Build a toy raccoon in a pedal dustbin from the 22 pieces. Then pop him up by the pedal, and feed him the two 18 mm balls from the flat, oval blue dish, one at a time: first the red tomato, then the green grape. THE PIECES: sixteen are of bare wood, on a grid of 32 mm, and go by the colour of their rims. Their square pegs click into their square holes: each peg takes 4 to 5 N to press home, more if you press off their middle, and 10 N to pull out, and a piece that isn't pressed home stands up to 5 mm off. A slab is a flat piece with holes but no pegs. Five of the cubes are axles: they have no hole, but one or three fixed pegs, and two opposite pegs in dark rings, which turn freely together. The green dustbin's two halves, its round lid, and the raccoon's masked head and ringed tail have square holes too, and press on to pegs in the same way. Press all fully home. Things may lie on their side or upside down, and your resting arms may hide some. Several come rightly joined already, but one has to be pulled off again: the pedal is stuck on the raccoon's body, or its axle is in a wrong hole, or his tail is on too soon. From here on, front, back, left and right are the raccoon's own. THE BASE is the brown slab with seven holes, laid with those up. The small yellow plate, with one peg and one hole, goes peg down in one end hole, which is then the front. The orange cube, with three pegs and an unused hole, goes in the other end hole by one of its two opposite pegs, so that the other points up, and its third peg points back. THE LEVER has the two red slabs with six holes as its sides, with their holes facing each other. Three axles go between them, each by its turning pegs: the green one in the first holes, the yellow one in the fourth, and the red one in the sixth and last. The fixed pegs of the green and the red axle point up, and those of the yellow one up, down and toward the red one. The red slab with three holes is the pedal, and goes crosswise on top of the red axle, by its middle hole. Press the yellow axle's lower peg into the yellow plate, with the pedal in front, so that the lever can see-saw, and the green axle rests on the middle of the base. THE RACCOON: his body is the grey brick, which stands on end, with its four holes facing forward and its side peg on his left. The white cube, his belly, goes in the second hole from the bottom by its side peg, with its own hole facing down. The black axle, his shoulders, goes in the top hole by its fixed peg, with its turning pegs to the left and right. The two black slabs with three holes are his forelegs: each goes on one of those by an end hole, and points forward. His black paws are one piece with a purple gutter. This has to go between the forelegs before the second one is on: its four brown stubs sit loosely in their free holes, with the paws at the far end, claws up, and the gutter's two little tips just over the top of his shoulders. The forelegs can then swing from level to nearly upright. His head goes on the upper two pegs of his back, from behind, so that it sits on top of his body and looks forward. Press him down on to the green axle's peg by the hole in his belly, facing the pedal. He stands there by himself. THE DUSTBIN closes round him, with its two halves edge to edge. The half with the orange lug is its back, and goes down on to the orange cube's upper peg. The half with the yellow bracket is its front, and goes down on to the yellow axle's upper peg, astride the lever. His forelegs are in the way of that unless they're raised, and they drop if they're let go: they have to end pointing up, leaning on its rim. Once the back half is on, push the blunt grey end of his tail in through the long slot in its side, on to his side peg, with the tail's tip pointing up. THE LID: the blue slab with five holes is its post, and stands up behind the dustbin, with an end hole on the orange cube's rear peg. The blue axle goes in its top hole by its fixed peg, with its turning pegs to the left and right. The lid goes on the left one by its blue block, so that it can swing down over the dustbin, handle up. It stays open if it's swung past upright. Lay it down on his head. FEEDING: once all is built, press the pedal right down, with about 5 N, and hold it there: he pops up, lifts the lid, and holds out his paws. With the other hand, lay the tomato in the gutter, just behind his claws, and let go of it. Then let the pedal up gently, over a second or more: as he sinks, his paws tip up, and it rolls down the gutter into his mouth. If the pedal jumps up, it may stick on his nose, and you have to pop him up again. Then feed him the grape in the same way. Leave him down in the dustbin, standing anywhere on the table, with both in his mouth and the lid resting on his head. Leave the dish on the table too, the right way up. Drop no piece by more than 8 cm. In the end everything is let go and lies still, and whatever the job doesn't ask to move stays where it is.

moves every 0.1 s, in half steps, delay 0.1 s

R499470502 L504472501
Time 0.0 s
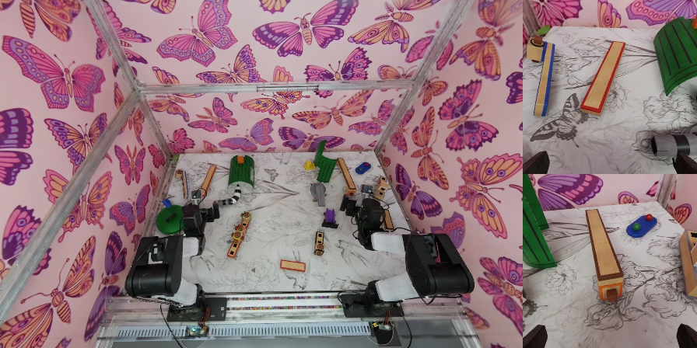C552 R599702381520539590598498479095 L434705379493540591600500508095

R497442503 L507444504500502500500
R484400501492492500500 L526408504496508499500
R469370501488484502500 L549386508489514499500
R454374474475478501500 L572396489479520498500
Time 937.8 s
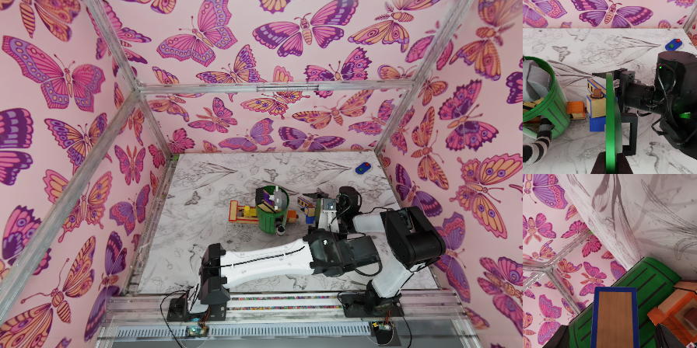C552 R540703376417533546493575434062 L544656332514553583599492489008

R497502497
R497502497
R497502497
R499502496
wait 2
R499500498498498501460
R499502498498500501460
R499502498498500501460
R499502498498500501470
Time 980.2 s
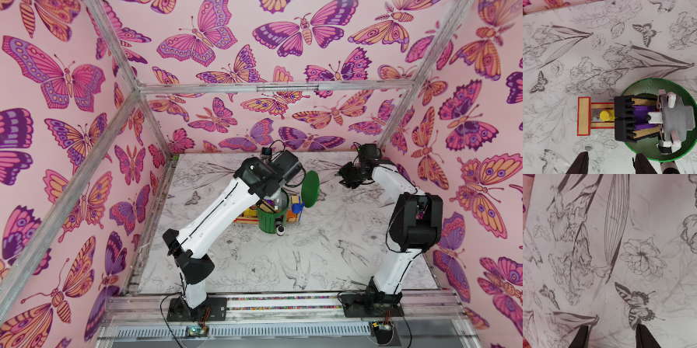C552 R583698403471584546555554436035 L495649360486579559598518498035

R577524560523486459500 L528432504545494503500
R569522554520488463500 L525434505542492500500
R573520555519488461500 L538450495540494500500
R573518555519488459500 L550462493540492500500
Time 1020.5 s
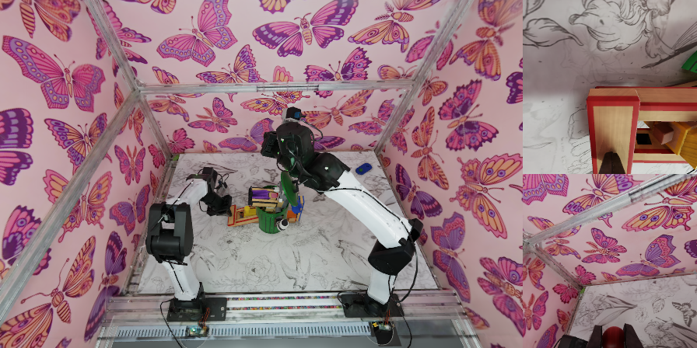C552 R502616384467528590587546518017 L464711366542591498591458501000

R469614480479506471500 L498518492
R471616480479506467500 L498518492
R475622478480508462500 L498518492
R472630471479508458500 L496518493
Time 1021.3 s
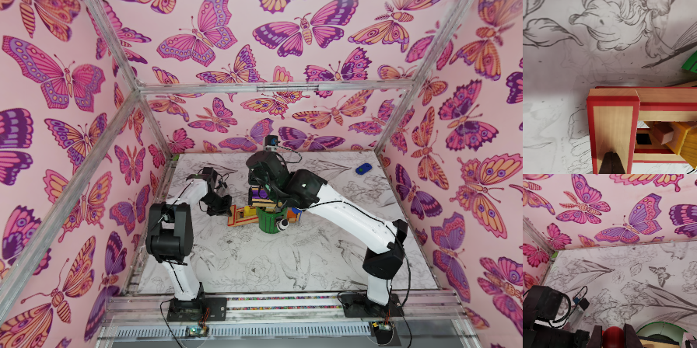C552 R494636370476546585596524514017 L464711366542591498591458501000

R494618475491508457500 L498518492
R495604483493508462500 L496518493
R493606490494506466500 L496518493
R498600499495506470500 L498518492
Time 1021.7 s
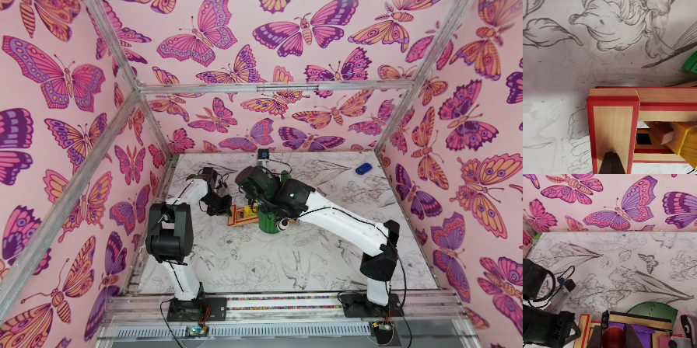C552 R493644366482551584598513513017 L464711366542591498591458501000

R499596502496506474500 L498518492
R494582508498504480500 L496518493
R491570511500504485500 L498518492
R491564513500504487500 L498518492
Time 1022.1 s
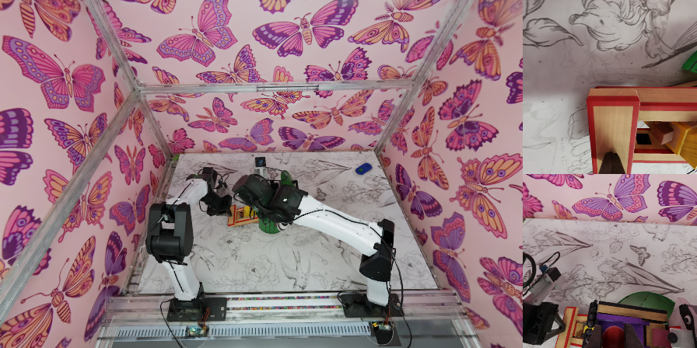C552 R494653365488554583599504511017 L464711366542591498591458501000

R494560514498504488500 L496518493
R496556514498504488500 L496518493
R498556515498504488500 L498518492
R498562515498504486500 L498518492
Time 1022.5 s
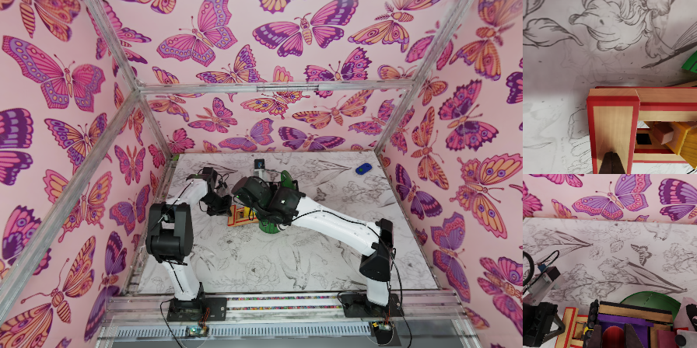C552 R494655365488554584599504511017 L464711366542591498591458501000

R498564515498504486500 L498518492
R498558513498504488500 L496518493
R498554513498504488500 L496518493
R500550513498504488500 L498518492
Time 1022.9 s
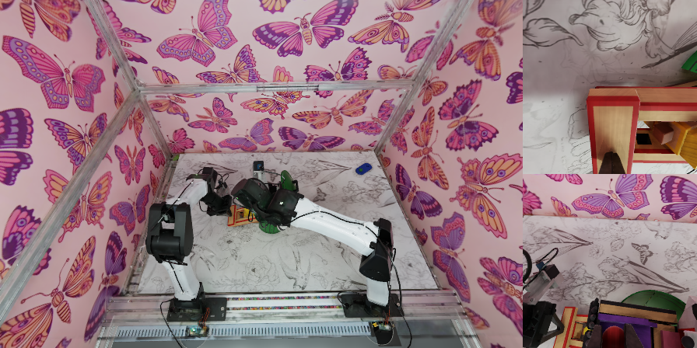C552 R493658366488554584599504512017 L464711366542591498591458501000

R500546513498504488500 L498518492
R502548512498504488500 L497518490
R502548512498504486500 L496518493
R502548512498504486500 L498518492
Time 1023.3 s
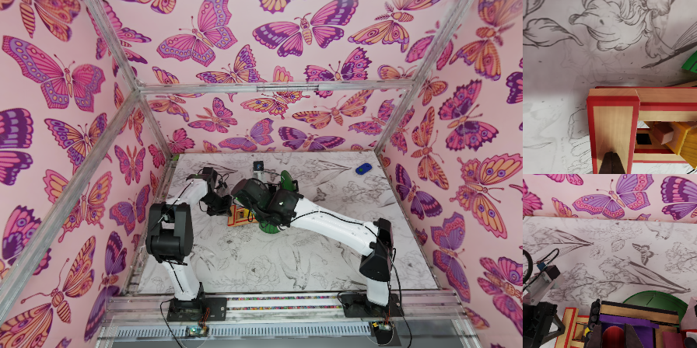C552 R493658366488553584599504512017 L464711366542591498591458501000

R502546512498504486500 L498518492
R504546511498504486500 L496518493
R502546512498504486500 L496518493
R502546512498504486500 L498518492
R504546511498504488500 L498518492
R502546512498504488500 L498518492
R504546511498504488500 L496518493
R504544511498504488500 L498518492
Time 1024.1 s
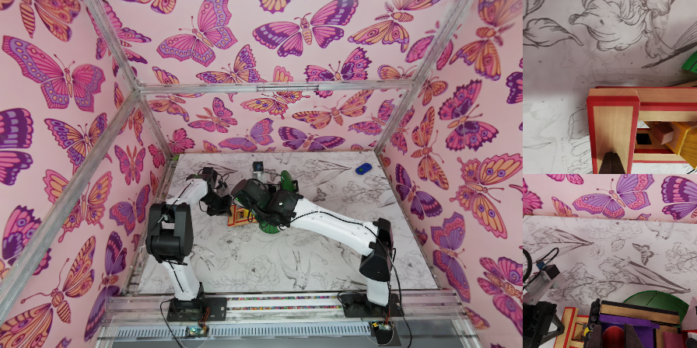C552 R493658366488553584599504512017 L464711366542591498591458501000

R504544511498504488500 L498518492
R504544511498504488500 L498518492
R504544511498504488500 L498518492
R505544511498504486500 L496518493
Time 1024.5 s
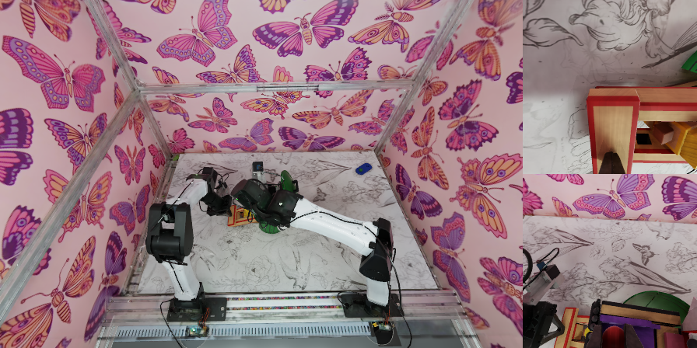C552 R492658366488553584599504512017 L464711366542591498591458501000

R505544509498504486500 L496518493
R505542509496504489500 L498518492
R505542511496504489500 L498518492
R505544511496504489500 L498518492
R505542511498504488500 L498518492
R505542509498504488500 L496518493
R505544509496504489500 L498518492
R505542511496504489500 L498518492
R505540511496504489500 L498518492
R505540511496504489500 L498518492
R505540509496504489500 L498518492
R505540509496504489500 L498518492
R505540511498504488500 L498518492
R505540509498504488500 L498518492
R505540509496504489500 L498518492
R505542509496504489500 L498518492
R505540509496504489500 L498518492
R505540511496504489500 L498518492
R505540509496504489500 L498518492
R505540509496504489500 L498518492
R505540509496504489500 L498518492
R505540509496504489500 L498518492
R505540509496504489500 L498518492
R505540509498504488500 L496518493
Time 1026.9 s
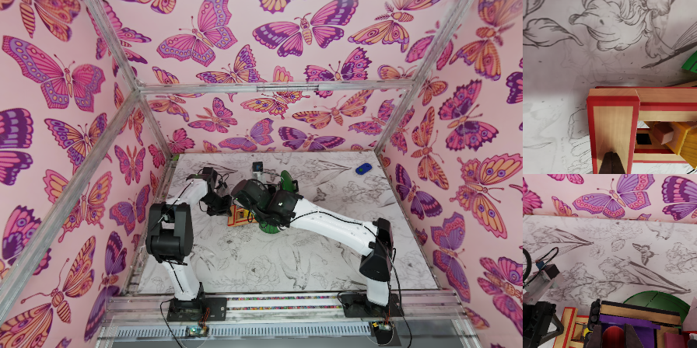C552 R492659366488553584599503512017 L464711366542591498591458501000

R504536507498504488500 L498518492
R503524503500504492500 L498518492
R503512503 L498518492
R504506501 L497518490
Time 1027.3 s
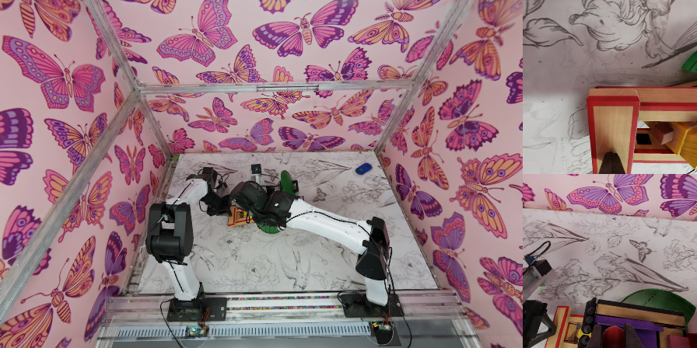C552 R492663367491554583599500511017 L464711366542591498591458501000

R504506501 L496518493
R504506501 L498518492
R502506501 L498518492
R502506501 L498518492
R502506501 L496518493
R502506501 L498518492
R502506501 L498518492
R502506501 L498518492
R502504499 L498518492
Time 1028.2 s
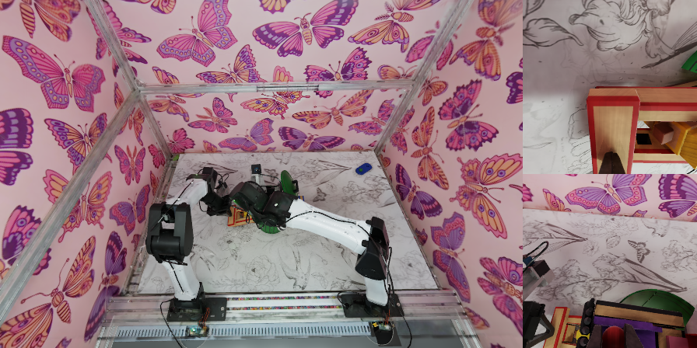C552 R493663367492554584599499511017 L464711366542591498591458501000

L495518491
L498518492
L498518492
R502506499 L498518492
R500514500 L498518492
R500520500 L498518492
R500520500501502502500 L498518492
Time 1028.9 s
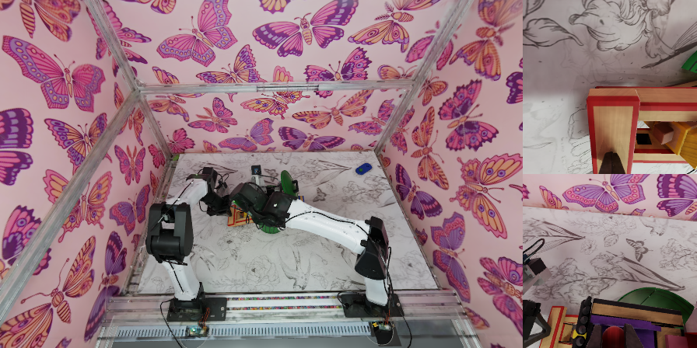C552 R493664367493555584599497510017 L464711366542591498591458501000

R497510503 L496518493
R497506503502502508500 L498518492
R495508504502502508500 L498518492
R497508503502502506500 L498518492
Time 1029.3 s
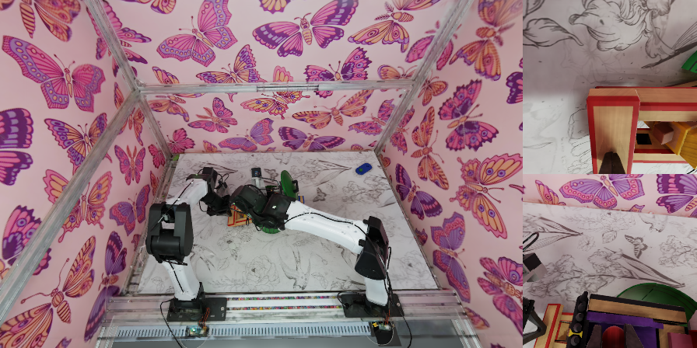C552 R494668367494555583599496509017 L464711366542591498591458501000

R497506503504502507500 L498518492
R497506503504502507500 L498518492
R497506503502502506500 L498518492
R496498501 L498518492
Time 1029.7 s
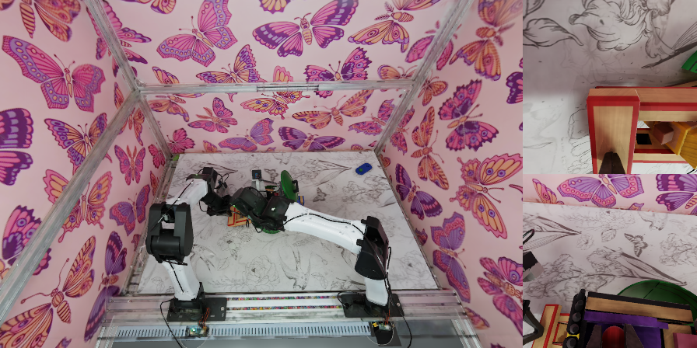C552 R494670367495555584600497508017 L464711366542591498591458501000

L498518492
L496518493
L496518493
L497518490
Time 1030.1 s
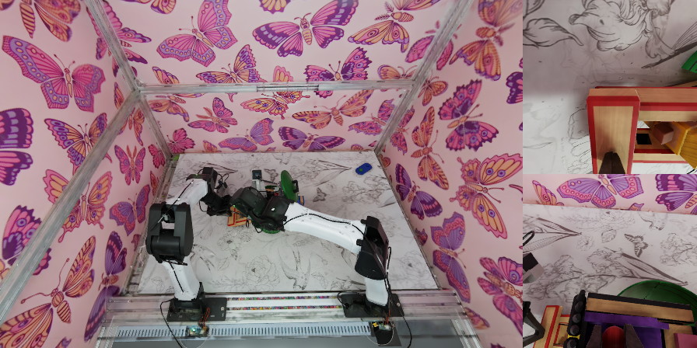C552 R494670367495554584600498508017 L464711366542591498591458501000

L498518492
L498518492
R498496501501498502514 L496518493
R498496501501498502509 L498518492
L498518492
L498518492
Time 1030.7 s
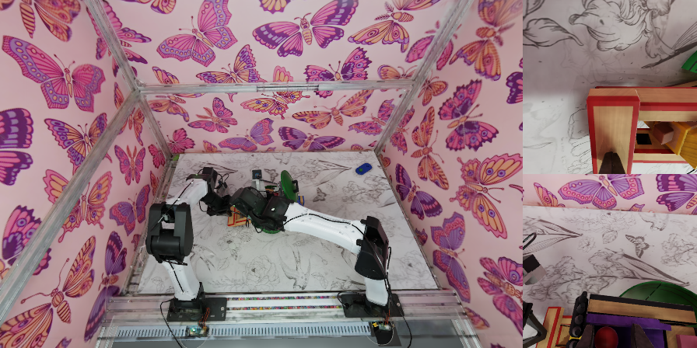C552 R493670367494554584600499507027 L464711366542591498591458501000

L498518492
L498518492
R501492498 L498518492
R501488498 L496518493
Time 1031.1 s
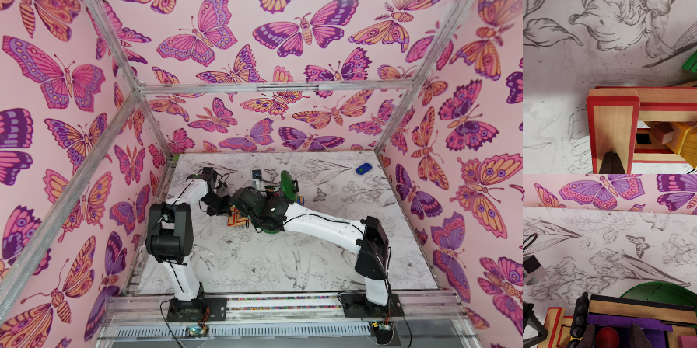C552 R493670368494554584600499507026 L464711366542591498591458501000

R500476494 L498518492
R498466492 L498518492
R498450488 L498518492
R497442484 L497518490
R502444480 L498518492
R503446474 L498518492
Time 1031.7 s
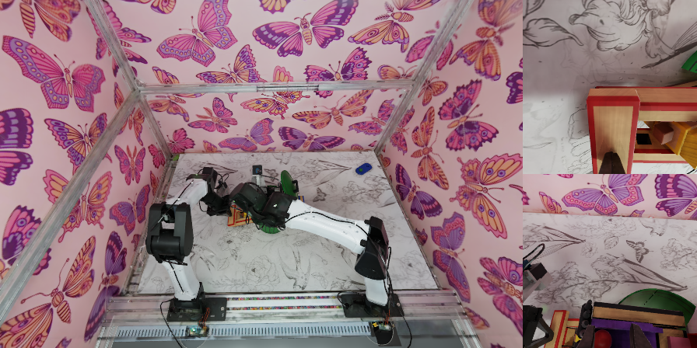C552 R493663368493553584600501507026 L464711366542591498591458501000

R503452468 L496518493
R500456466498498494500 L496518493
R503480474498500492500 L498518492
R503498482497500490500 L498518492
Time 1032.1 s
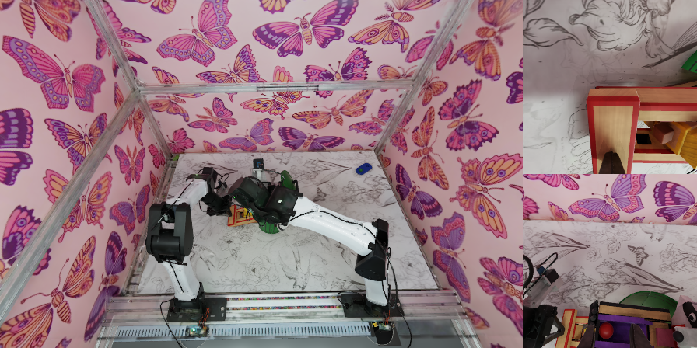C552 R493653365491553584600503509026 L464711366542591498591458501000

R501510489499502490500 L498518492
R498510492500502492500 L498518492
R496504493 L498518492
R496500493 L498518492
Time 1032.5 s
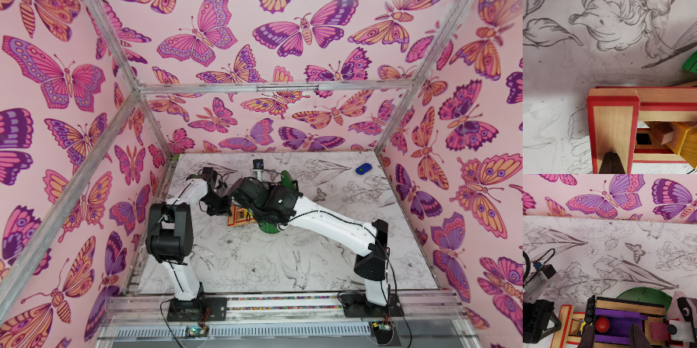C552 R494654364493555583600500508026 L464711366542591498591458501000

R496496493 L498518492
R496496493 L496518493
R496496493 L498518492
R496496493 L497518490
R496496493 L498518492
R496496493 L498518492
R496496495 L498518492
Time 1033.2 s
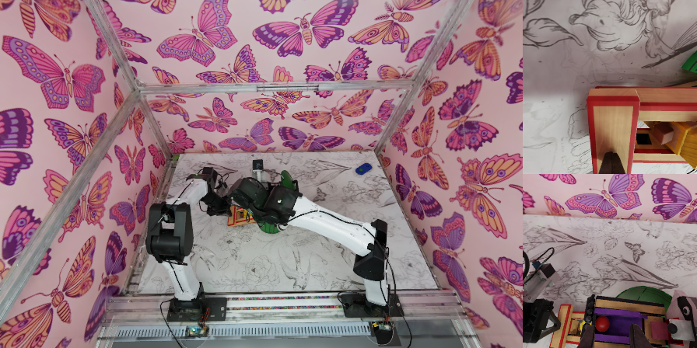C552 R494654363493555583600500508026 L464711366542591498591458501000

L496518493
L496518493
L497518490
L497518490
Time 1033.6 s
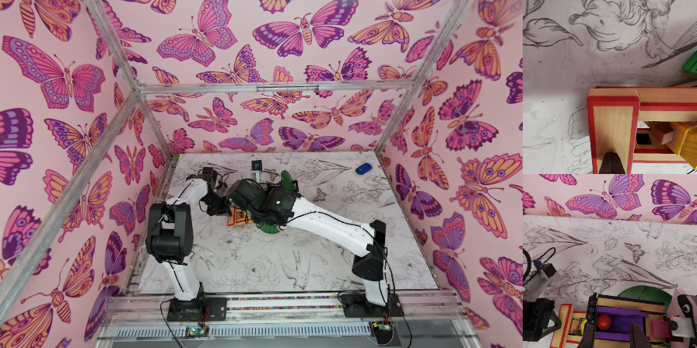C552 R493654363494554584600499508026 L464711366542591498591458501000

L496518493
L498518492
R512480519502502506505 L498518492
R526462538505506511505 L498518492
R526462536505504511500 L498518492
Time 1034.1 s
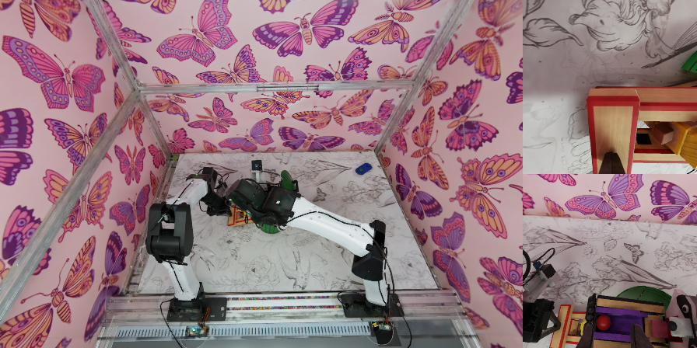C552 R494653363494554584600499508029 L464711366542591498591458501000

R532446544507506515500 L496516493497500505500
R537428547510504518500 L498514492
R540412548511504522500 L498514492
R546406549513502523500 L496512493
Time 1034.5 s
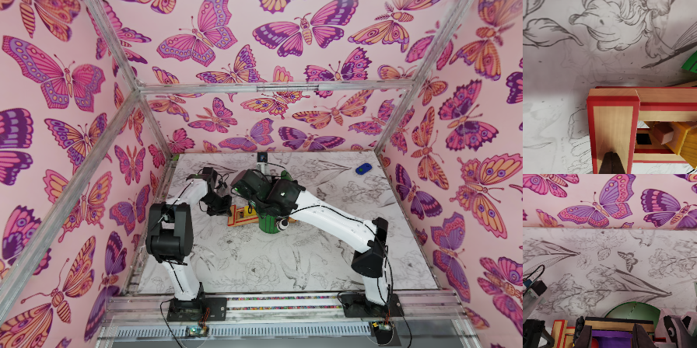C552 R498650370497552586600501503030 L464711366542591498591458501000

R549398546514502525500 L496510495499500504500
R551394543516500524500 L496508495
R553392542518500526500 L496508495
R557396541518500524500 L496506495
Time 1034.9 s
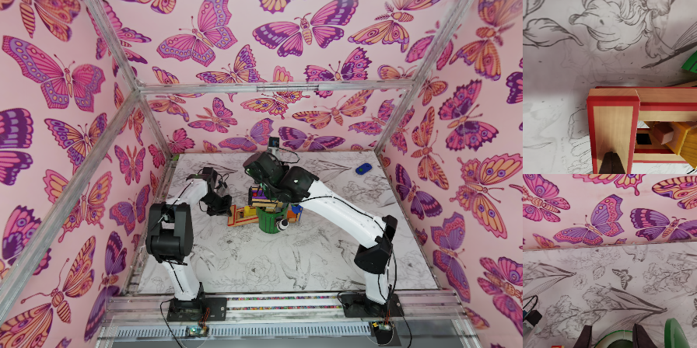C552 R504642377498548588600507499030 L464711366542591498591458501000

R558398541517500522500 L496504495
R562408544517500520500 L496502495
R565416549516500518500 L496502495
R567426549515500514500 L496500495
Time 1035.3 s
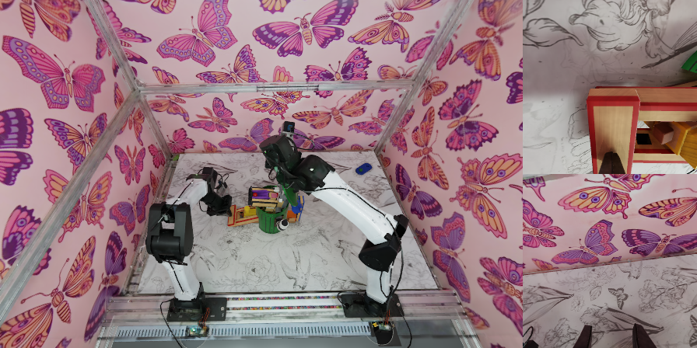C552 R513632385499542591599514495030 L464711366542591498591458501000

R564448552512500511500 L496498495
R558464553509498508500 L496496495
R556478554506498505500 L496494495
R554496553502496501500 L499492496
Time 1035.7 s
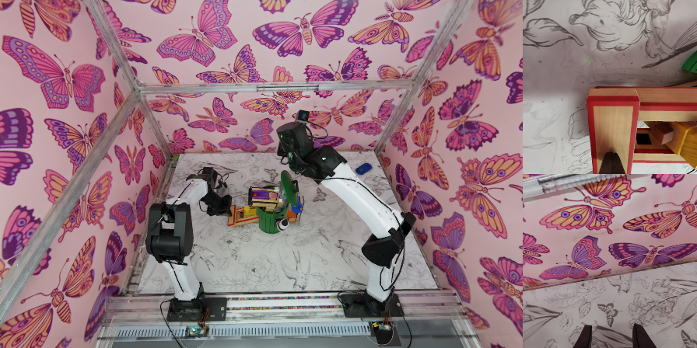C552 R525629396504540592598515489030 L464711366542591498591458501000

R549516552498496499500 L501490498
R544530554495494497500 L501488498
R541534552495494497500 L501488498
R542544554493494498500 L503486497
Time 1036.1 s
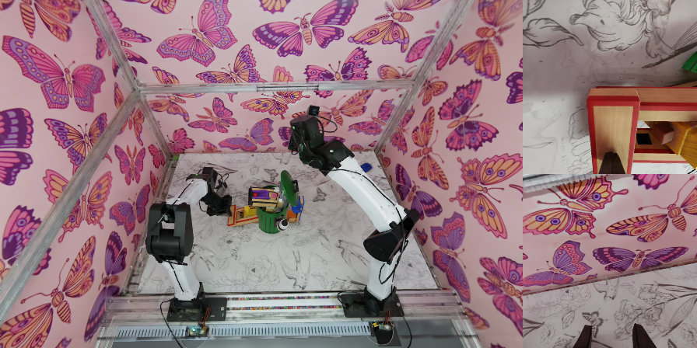C552 R535632404508542590598513486030 L464711366542591498591458501000

R540554555493494496500 L503484497
R540558555491494497500 L503482497
R542562554491494497500 L503480497
R543562552491494497500 L503480497
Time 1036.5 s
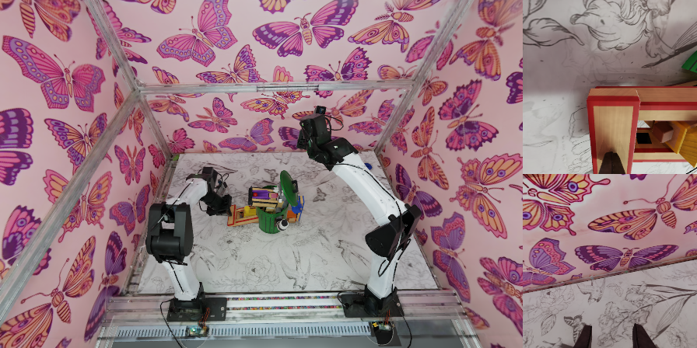C552 R544640412511547588598509483030 L464710366542591498591458501000

R546562549491494499500 L506480498
R548558546491494499500 L506480498
R549558546491494499500 L506480498
R551558543492494500500 L506478498
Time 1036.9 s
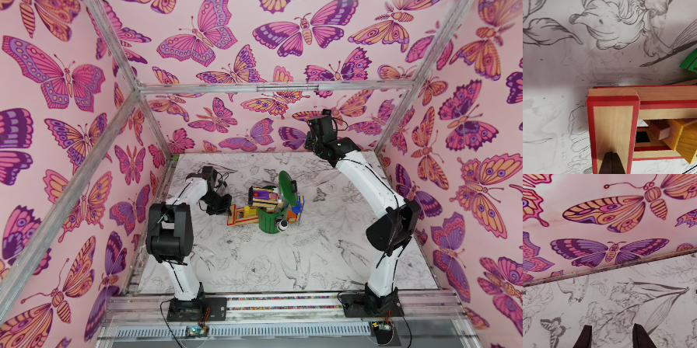C552 R553648417515552584598505480030 L464710366542591498591458501000

R552560541492494500500 L506478498
R553562538492494500500 L506478498
R555560536492494500500 L508478498
R556560533492492500500 L508478498
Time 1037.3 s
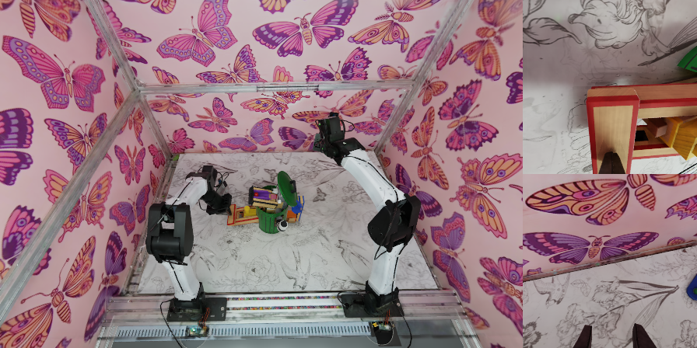C552 R565658423518557580597501477030 L464709366542591497591458501000

R557560531492492502500 L508476498
R559560528492494502500 L508476498
R560560526492494502500 L508476498
R559560524492494502500 L508476500
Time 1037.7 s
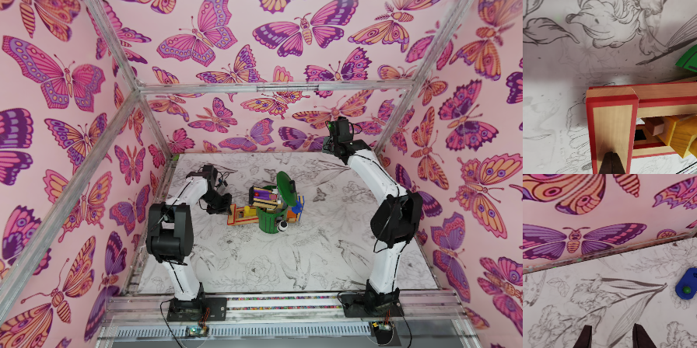C552 R576667426520562576597499475030 L464708366542591497591458501000

R560562519493494504500 L508474500
R562562517493494504500 L508474500
R561562515493494504500 L510476499
R562560512493492504500 L510478499
